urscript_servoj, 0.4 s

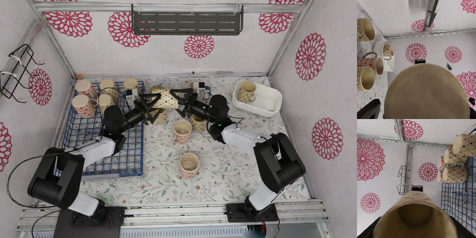R joints 27 99 54 46 -33 86, 391 -1 266, 49 87 4, 10 -2 -99, 78. L joints -20 91 41 53 35 -89, 376 59 256, 56 -83 4, -8 0 100, 91. Camera -104 0 913, 52 -2 -85, -3 -100 1
servoj([0.4715, 1.7200, 0.9413, 0.8090, -0.5831, 1.4992]) # right
rq_move(38) # right
servoj([-0.3437, 1.5898, 0.7192, 0.9185, 0.6190, -1.5486]) # left
rq_move(3) # left

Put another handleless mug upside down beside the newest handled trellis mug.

servoj([0.4715, 1.7200, 0.9413, 0.8067, -0.5827, 1.4988]) # right
rq_move(154) # right
servoj([-0.3341, 1.6209, 0.7755, 0.9178, 0.6291, -1.5347]) # left
rq_move(1) # left
